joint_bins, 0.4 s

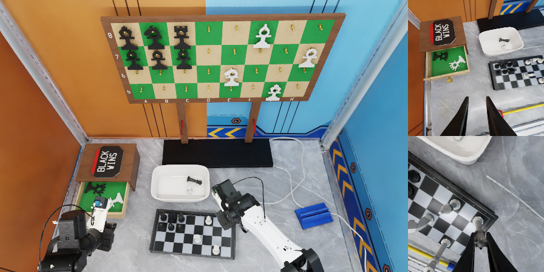R joints 31 108 86 -55 0 -1, 344 -92 104, 19 12 -97, 53 -85 0, 19. L joints 4 57 66 -59 10 12, 267 292 249, 62 -13 -77, -20 -98 0, 30. Camera 4 -18 1129, 57 1 -82, 1 -100 -1

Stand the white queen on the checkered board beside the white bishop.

128 128 128 128 128 128 39 127 128 128 128 127 127 81
